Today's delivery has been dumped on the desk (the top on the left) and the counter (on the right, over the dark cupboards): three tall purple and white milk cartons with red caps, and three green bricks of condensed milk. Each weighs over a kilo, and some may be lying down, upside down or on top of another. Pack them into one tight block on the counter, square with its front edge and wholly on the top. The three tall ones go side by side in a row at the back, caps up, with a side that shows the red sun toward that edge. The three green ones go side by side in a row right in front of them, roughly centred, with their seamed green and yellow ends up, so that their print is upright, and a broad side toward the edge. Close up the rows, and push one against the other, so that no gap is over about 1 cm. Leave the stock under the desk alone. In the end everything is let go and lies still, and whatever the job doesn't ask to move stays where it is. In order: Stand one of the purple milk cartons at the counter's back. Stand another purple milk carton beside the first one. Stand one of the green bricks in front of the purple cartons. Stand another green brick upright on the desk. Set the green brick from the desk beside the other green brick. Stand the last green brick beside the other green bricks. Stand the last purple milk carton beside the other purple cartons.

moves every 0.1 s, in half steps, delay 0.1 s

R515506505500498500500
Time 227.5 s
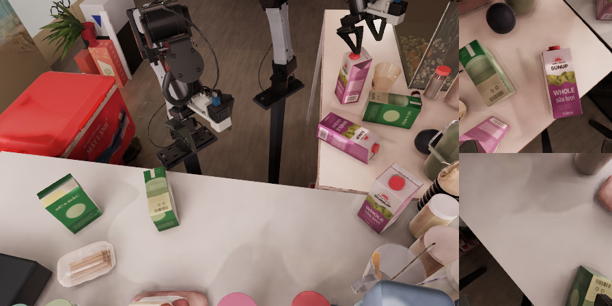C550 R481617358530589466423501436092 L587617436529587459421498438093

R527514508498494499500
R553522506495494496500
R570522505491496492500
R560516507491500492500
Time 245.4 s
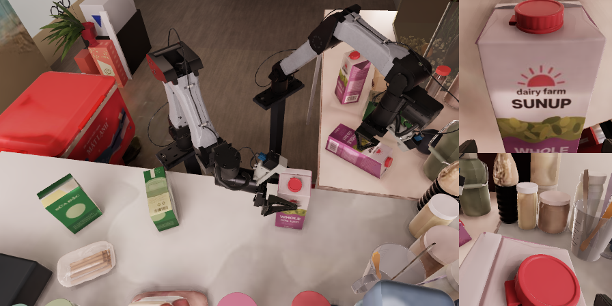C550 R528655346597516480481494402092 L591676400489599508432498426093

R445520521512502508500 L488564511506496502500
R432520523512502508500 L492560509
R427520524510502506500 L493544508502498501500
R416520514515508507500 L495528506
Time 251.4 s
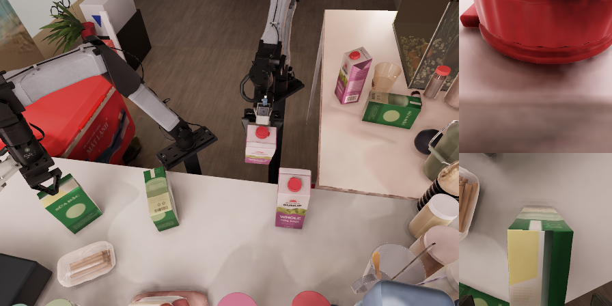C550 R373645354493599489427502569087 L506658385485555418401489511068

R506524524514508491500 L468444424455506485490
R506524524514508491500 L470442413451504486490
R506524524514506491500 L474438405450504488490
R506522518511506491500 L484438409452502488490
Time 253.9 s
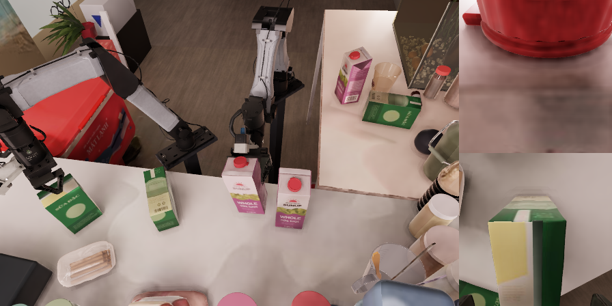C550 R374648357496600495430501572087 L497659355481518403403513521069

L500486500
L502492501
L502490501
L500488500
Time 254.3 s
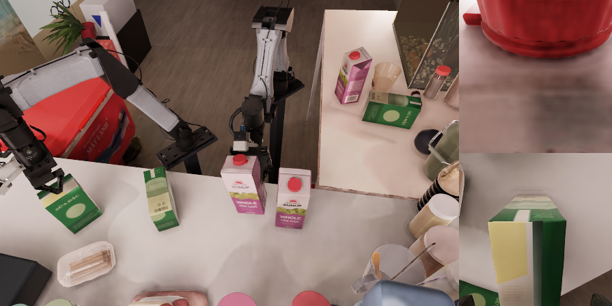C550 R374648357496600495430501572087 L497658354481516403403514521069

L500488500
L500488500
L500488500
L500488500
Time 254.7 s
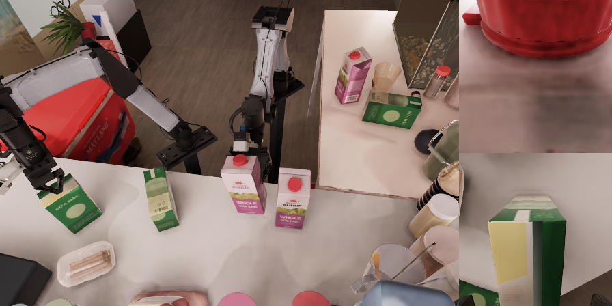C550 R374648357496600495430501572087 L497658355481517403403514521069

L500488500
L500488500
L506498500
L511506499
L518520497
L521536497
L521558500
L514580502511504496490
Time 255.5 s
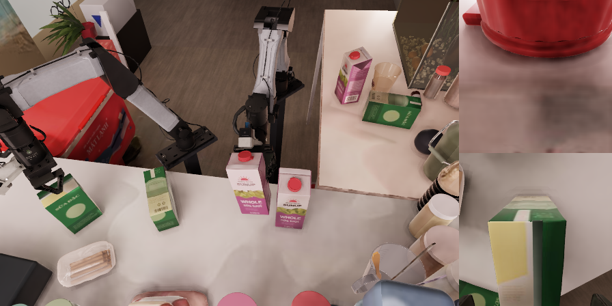C550 R374648357496600495430501572087 L500653353483510402402513518069

L508596507515506495490
L502608507519506493490
L499610510519506493490
L501606511519506493490
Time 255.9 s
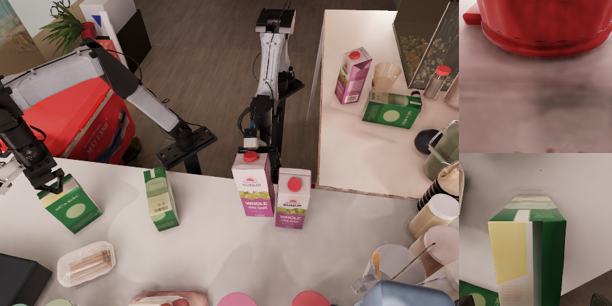C550 R374648357496600495430501572087 L503654352484507402402513517069

L502600513518506494490
L502598513518506494490
L501600514518504494490
L500598516520504496490
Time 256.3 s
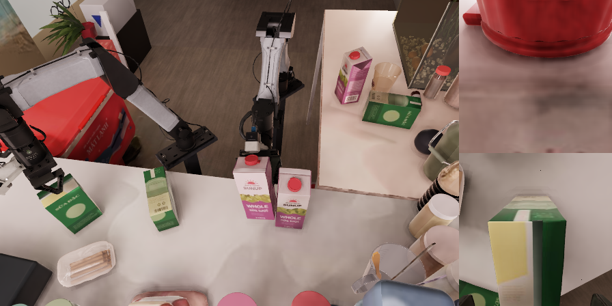C550 R374648357496600495430501572087 L503656351483507402402513518069

L498596517521504494490
L498594517521504494490
L498592517520504496490
L498592517520504496490
L498592517520504496490
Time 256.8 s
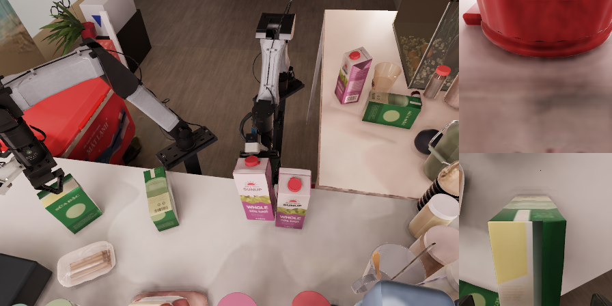C550 R374648357496600495430501572087 L503658351483507402403513518069

L498584517520504496490
L499560513514502496490
L500524506507502498490
L501494498
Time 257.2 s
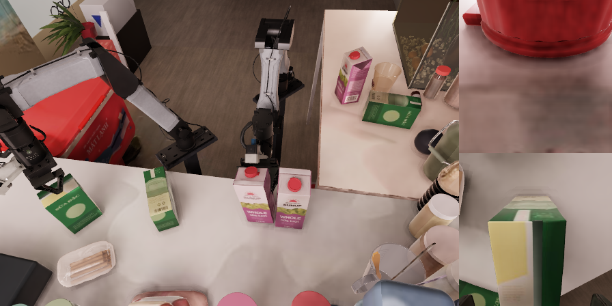C550 R374648357496600495430501572087 L503669353482516403403513521069

L500494500
L500494500
L500494500
L500494500
L500494500
L500494500
L500494500
L500494500
L500494500
R501506493503498497500 L492498501498500499515
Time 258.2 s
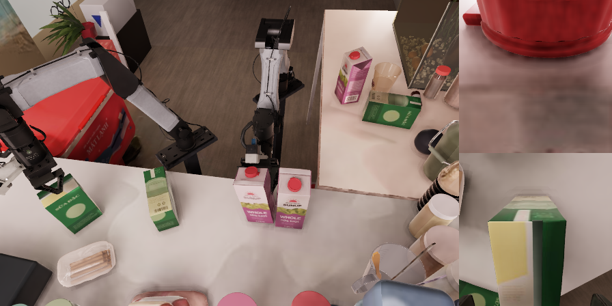C550 R374648357496600495430501572087 L503669353481516403403513521069

R502514486504496495500 L482502503500502500515
R508540488509496489500 L483504504500502500512
R511566494513496485500 L491540508510500498500
R508590491512496486500 L507568522518498497500
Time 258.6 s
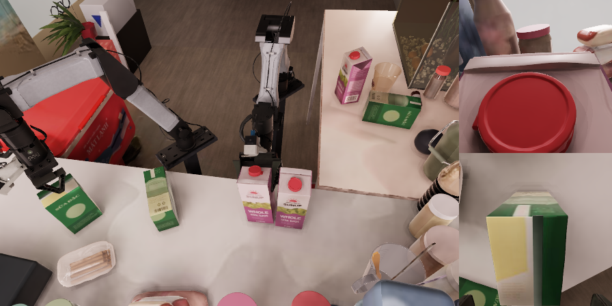C550 R375649358499600497430501572087 L502660352481508402403513520083

R503604487508496491500 L521574534521496500500
R500594484504496495500 L525572554523498504500
R502580486504496495500 L526580568527500508500
R499560486503496497500 L534588574529498509500
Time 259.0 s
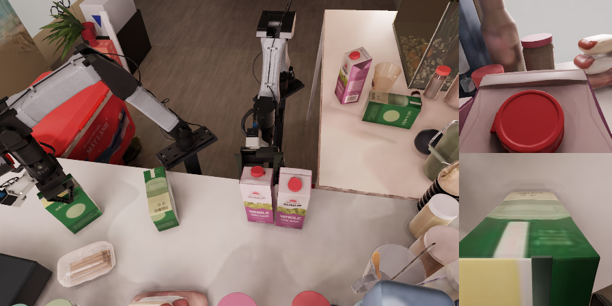C550 R375661357501600499430501571087 L504656355481505402403512519083

R497550485501496498500 L538590578530498508500
R499540486503496497494 L558600561536494507500
R504532490503498497494 L580608543542490507500
R504528490 L591616529547486509500
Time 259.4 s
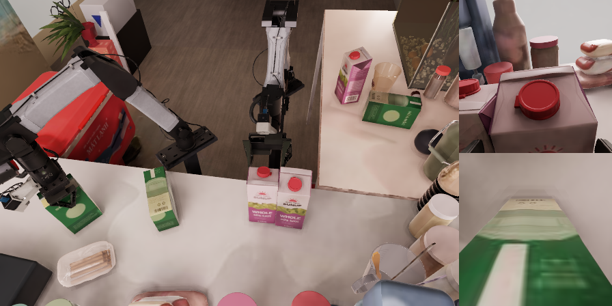C550 R374665357500600498430501571083 L512653363483505402402508517083

R504526490504498495500 L559622530546492508500
R502522489 L551622526545494510500
R502522489 L557628523549494511500
R502518489 L576630519552492513500
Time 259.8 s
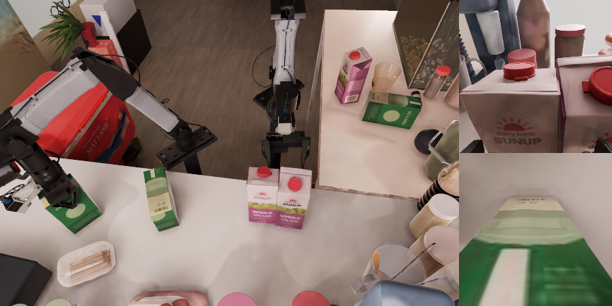C550 R374668357502600500429501571081 L526657363491516402401503510083

R499510492 L555610516544494514500
R497502495499500502489 L550594509539494516500
R495500496499500502489 L553594506542492515500
R497498497500500500495 L571598504544490517500
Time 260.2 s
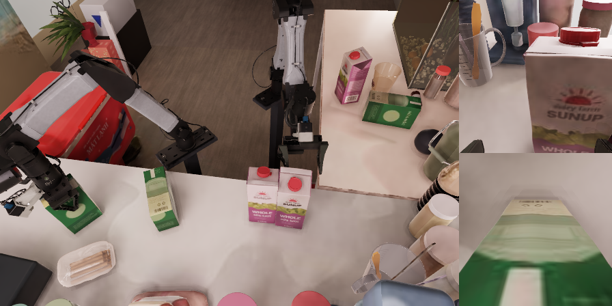C550 R375669356502600500429501570073 L537661363495527404400499505083

L554594508537492516500
R498498499499500502460 L552596508538492517500
R498494499499500502460 L553610509547490519500
R500494497499500502460 L570612508548486521500
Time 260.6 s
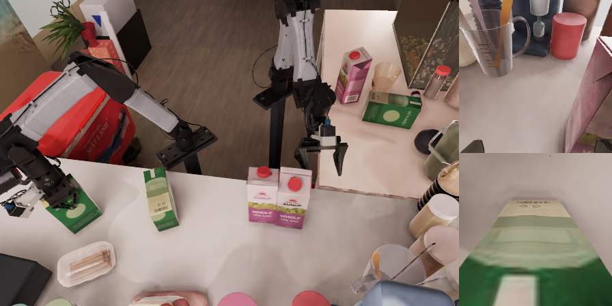C550 R374670356502600501429501570057 L549660360500535406400495499083

R500494497499500502460 L550610509541490520500
R500494497499500502460 L550622512544488522500
R500494497499500502460 L553636515551488526500
R500496497499500502460 L569636515554484526500
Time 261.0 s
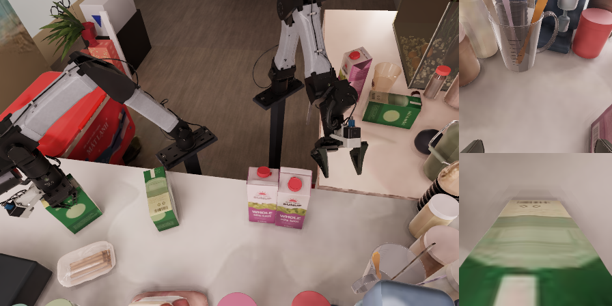C550 R374670356502600501429501570054 L561659358504543410401491491083

R500482497 L575628520551482526500
R500470497 L573624523550480528500
R497462495 L564624527549480529500
R498438493496498505490 L562622535549478529500
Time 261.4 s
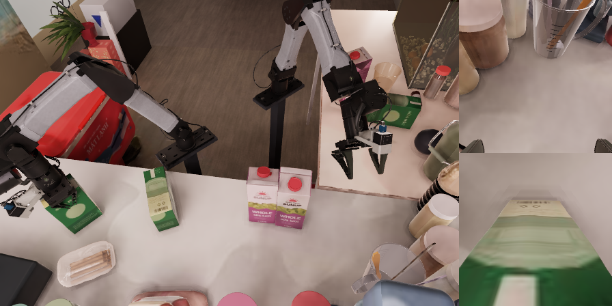C550 R374669356503600502429501570054 L576660359510557418403487479083

R499416492495498506490 L561622545550478530500
R494404489489498509490 L556620549549478529500
R505398470483492517490 L554616557546476529500
R524400457479484519490 L550614567546474529500
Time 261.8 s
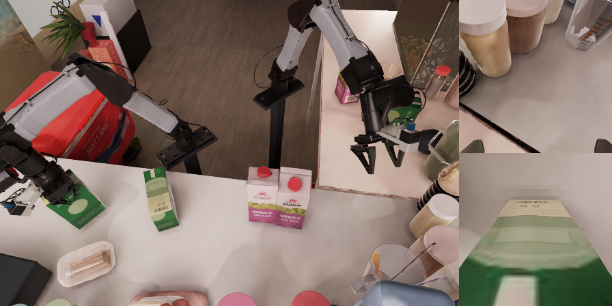C550 R377665356507600506428501570053 L588659363513567427407483467083

R546402456478478516490 L549610575546472529500
R561394455477474514490 L548606579545470528500
R561382455471474518490 L544604583545470528500
R561372457469474521490 L542602589545470528500
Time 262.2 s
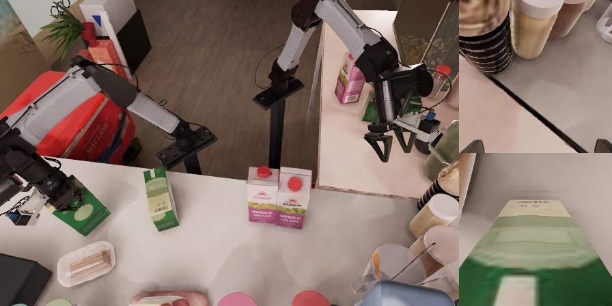C550 R385663349508599506421503561053 L598658372517576437413481454083

R543376469469480521490 L528600572539476526500
R546380468467480519490 L525592572536476526500
R550384467469478518490 L523588581537476527500
R560384462469474518490 L529580592537472527500
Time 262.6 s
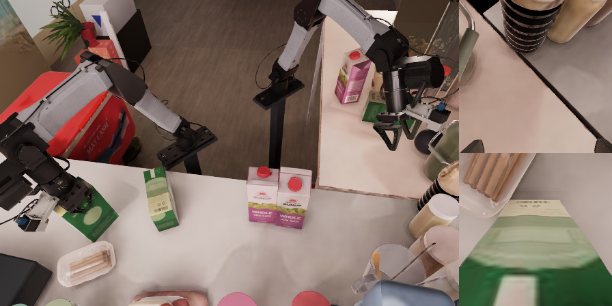C550 R395657343506600502414504551053 L605658382518582446420481443083

R549388468469478518490 L522578575533476523500
R551388465466478518490 L519572575533476523500
R556386466464478517490 L517566581533476526500
R561386463464474517490 L523562592533472526500
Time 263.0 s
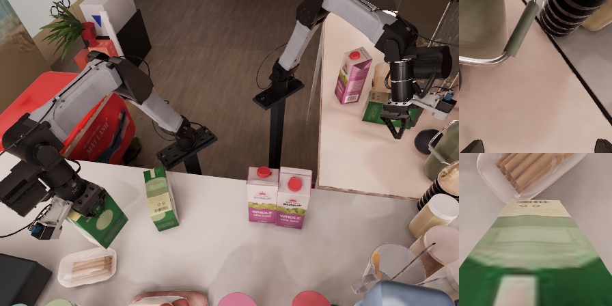C550 R405654337505600501408504539053 L610657392519588455428481433083

R549388471466478515490 L519564575528476522500
R552390474464478514490 L517566575530478523500
R558390476464476514490 L516562583532478528500
R566388475464474514490 L525560590533474529500
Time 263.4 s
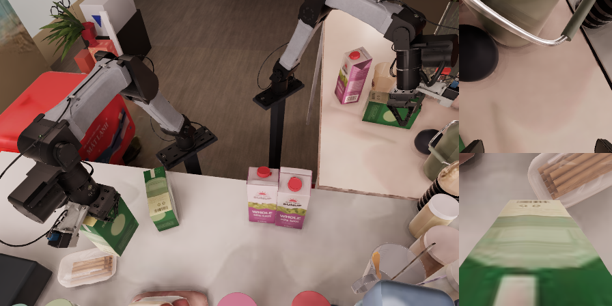C550 R415651332504600498404504527053 L616655403519591463436483425083

R555390479464476511490 L521568574530478526500
R554390483465476510490 L521584571530478529500
R557388489465474510490 L520598578535478536500
R562388490464472511490 L527602587538474538500
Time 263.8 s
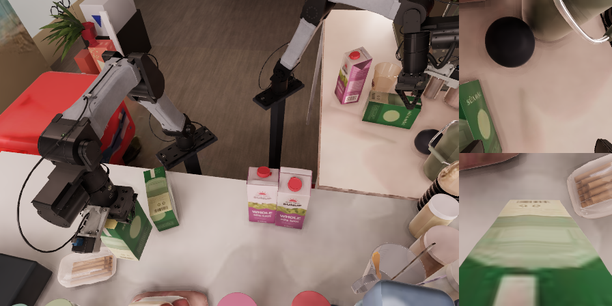C550 R426649328504600496401504513053 L622649414521593469445485418083

R550390491462476510490 L522604572532480536500
R555390498464474508490 L519606570532480536500
R557390504465472507490 L518608577534480540500
R562388508465468507490 L523612586537478543500
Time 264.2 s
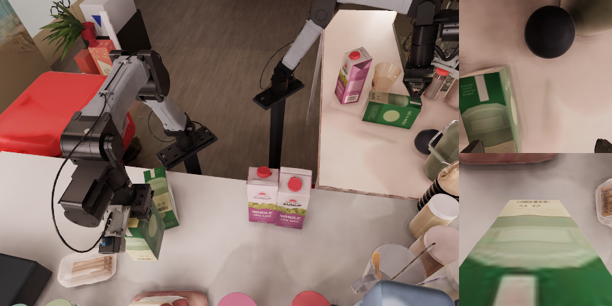C550 R437647327503600495400503499053 L628650425517596478455488412083

R573388516465464507490 L517614578534480543500
R577390524466462505490 L505612565531484540500
R564394527468464504490 L494606550528490538500
R557402539470466503490 L485598535525494535500
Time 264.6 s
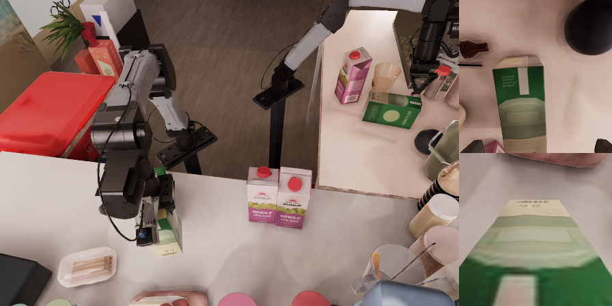C550 R451644329503600495402502479053 L634652435511598487464492407083

R554408544472464505490 L483596525522496532500
R549416548473468503490 L481596518521496531500
R547428565479466503490 L480598517519496533500
R541440575485466503490 L480598517519496533500
